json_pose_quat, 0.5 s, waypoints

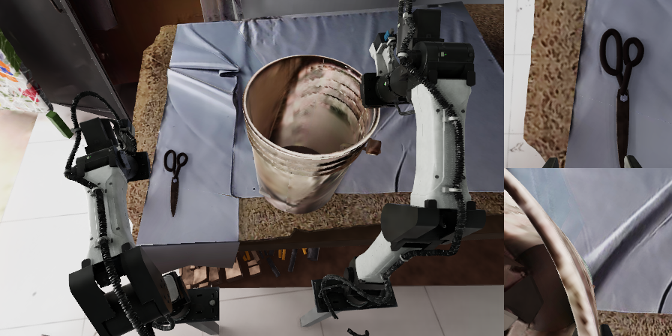R 363 -257 357, 55 2 -83, 1 -100 -2, 11. L 319 319 189, 54 3 -84, 7 -100 0, 42. Camera -117 46 853, 53 -4 -85, -7 -100 0
{"right": {"position": [0.363, -0.257, 0.357], "rotation": [0.009, -0.958, -0.002, -0.288], "gripper": 0.011}, "left": {"position": [0.319, 0.319, 0.189], "rotation": [0.007, -0.959, -0.032, -0.283], "gripper": 0.042}}

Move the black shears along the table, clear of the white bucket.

{"right": {"position": [0.310, -0.158, 0.367], "rotation": [0.056, -0.955, -0.010, -0.292], "gripper": 0.000}, "left": {"rotation": [0.007, -0.958, -0.032, -0.283]}}
